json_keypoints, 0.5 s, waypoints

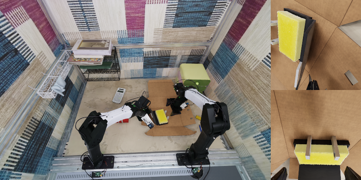R 320 -211 86, -3 35 -94, -99 -16 -3, 84. L 281 -38 92, 22 -47 -85, -36 77 -52, 0. Camera -109 46 883, 63 0 -78, -3 -100 -3
{"right": {"points": [323.7, -252.4, 198.2, 370.8, -202.4, 87.0, 268.6, -219.3, 84.4]}, "left": {"points": [254.8, 18.9, 194.2, 277.5, -29.9, 86.5, 284.8, -45.4, 96.8]}}

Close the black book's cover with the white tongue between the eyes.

{"right": {"points": [316.1, -254.3, 201.6, 359.5, -206.2, 88.1, 257.1, -222.3, 89.4]}, "left": {"points": [255.2, 18.0, 193.8, 278.1, -30.4, 85.9, 285.3, -46.0, 96.3]}}
